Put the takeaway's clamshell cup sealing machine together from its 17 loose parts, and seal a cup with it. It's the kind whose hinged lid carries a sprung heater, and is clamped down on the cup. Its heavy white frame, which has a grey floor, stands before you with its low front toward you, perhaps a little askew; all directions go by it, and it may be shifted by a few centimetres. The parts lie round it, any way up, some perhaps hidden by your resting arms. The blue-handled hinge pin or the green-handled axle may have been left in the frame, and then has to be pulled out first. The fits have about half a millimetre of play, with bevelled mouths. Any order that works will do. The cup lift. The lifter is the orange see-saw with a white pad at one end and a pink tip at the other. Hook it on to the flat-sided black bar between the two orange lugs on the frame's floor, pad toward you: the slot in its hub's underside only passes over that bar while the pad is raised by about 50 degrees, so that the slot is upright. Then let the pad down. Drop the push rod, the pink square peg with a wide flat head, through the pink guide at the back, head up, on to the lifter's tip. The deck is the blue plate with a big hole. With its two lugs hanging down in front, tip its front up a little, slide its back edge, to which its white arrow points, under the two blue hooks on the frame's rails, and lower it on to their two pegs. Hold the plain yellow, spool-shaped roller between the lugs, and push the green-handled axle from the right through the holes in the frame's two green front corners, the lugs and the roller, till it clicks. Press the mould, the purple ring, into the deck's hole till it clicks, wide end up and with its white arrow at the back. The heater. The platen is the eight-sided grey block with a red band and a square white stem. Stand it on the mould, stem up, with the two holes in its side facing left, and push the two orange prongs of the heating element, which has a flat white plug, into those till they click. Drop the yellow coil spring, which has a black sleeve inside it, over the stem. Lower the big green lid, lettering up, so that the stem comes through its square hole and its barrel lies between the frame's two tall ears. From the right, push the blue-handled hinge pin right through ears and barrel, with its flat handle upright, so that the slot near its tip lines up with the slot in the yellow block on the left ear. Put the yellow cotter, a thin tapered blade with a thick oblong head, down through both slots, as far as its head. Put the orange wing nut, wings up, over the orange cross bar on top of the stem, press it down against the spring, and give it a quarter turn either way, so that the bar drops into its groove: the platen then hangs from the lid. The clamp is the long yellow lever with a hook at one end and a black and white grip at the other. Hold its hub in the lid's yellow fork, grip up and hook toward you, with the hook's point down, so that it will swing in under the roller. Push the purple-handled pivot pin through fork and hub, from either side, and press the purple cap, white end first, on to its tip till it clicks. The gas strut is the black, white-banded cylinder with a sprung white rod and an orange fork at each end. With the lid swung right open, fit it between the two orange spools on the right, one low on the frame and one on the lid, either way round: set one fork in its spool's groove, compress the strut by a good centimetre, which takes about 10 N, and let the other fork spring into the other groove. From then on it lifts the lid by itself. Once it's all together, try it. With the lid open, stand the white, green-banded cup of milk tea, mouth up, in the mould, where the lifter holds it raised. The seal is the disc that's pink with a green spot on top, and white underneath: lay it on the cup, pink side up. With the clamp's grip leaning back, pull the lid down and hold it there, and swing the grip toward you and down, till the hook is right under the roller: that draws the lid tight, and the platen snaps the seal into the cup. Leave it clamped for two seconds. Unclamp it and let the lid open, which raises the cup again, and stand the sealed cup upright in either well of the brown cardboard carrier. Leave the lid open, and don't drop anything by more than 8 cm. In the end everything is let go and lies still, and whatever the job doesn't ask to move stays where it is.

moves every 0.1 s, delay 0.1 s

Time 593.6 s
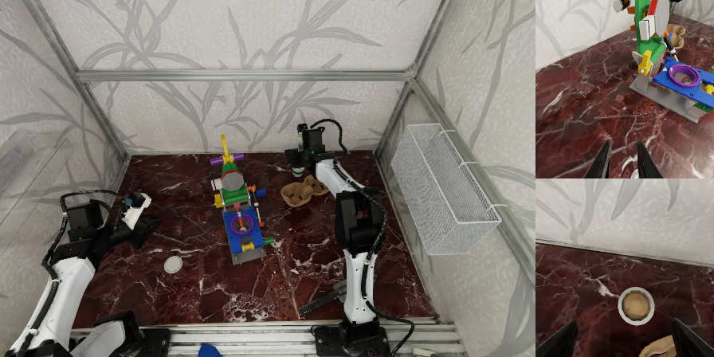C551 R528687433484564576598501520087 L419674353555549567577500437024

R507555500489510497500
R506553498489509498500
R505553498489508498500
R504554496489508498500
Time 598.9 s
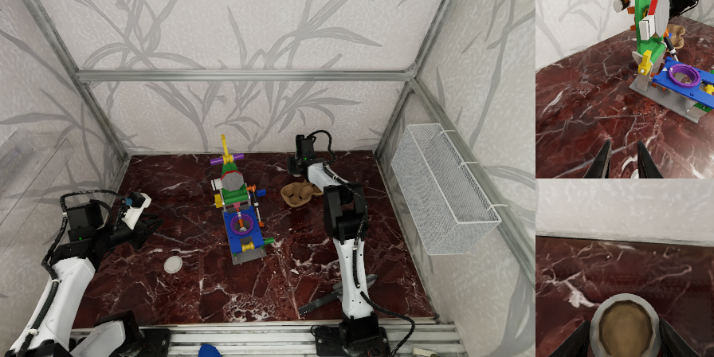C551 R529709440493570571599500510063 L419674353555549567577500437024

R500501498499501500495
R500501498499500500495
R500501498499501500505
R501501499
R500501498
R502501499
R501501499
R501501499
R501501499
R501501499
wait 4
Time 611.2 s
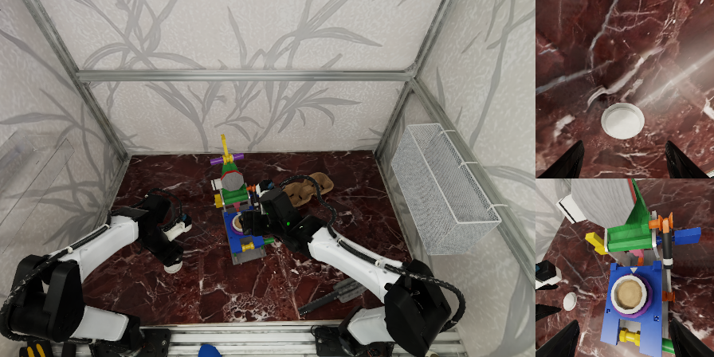C551 R488677358445564554584542536084 L421710340508600505580497440073

R509467485486491529500 L490499492496497507500
R507465485487490530500 L492498494497498505500
R506463485488490530500 L493499494497498504500
R506465485488490529500 L494499493497498504500
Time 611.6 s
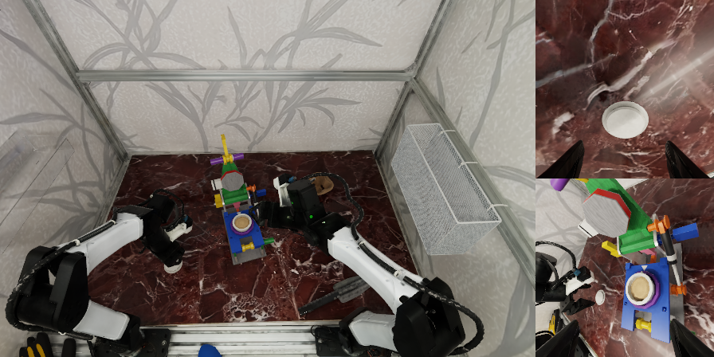C551 R494670357429554545569565530084 L420711339504600502581498441073

R501471485491490523500 L495499494497499503500
R500472485492490522500 L497499496498499502500
R501473486493491521500 L499499498
R504474487493492521500
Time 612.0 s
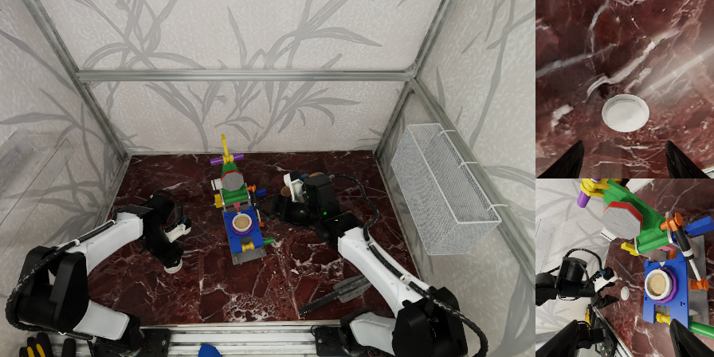C551 R497664356418543538553581524084 L419711338501600500582499443073

R502477489496493516500
R500477488497493515500
R500478489497493515500
R503479490496494516500
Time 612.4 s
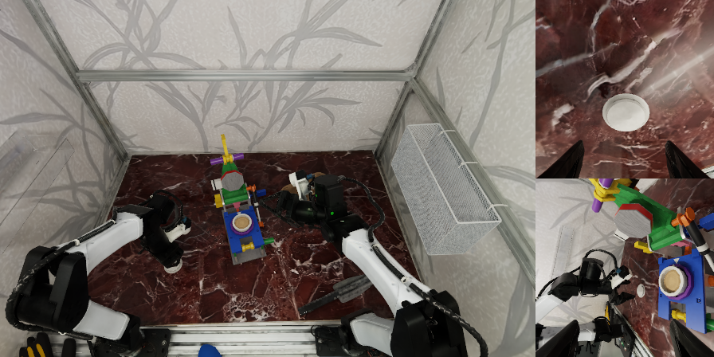C551 R498661355412533534541589520084 L419711338501600500582499443073

R503479491496494516500
R502479490495493520500
R502478490493492524500
R501480490495493519500
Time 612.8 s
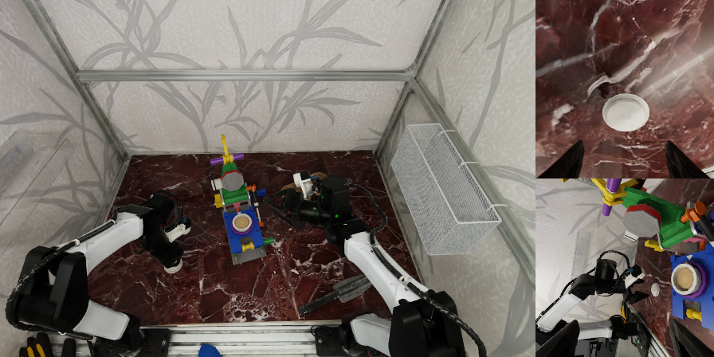C551 R500659355408525531530594515084 L419711338501600500582499443073

R500480492499493513500
R499482493501494508500
R500488494501495505500
R500494494500496503500
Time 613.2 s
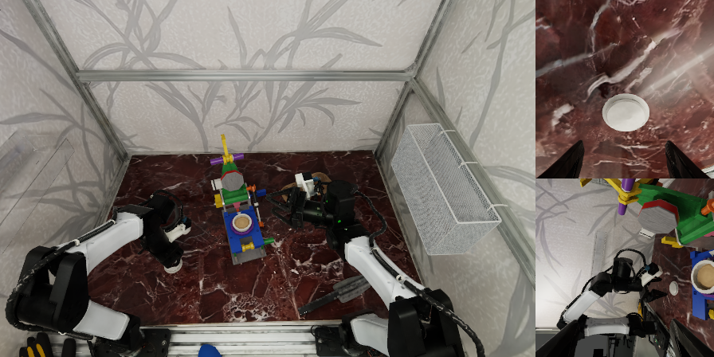C551 R500655354405512528515598512084 L419711338501600500582499443073

R501497495500496502500
R501499496
R501500497
R500501498
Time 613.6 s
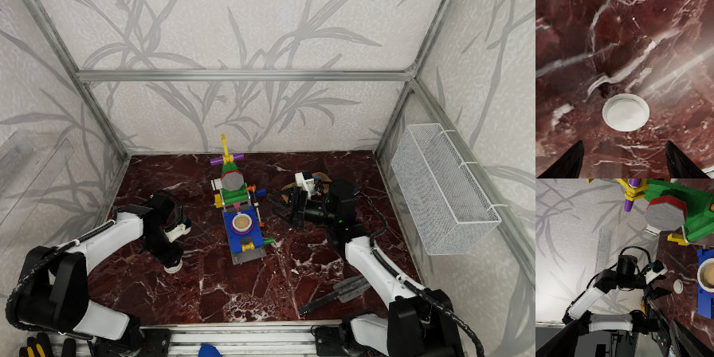C551 R500654353404509526513598513084 L419711338501600500582499443073

hold
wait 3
L500509500
L500516499
L500521498
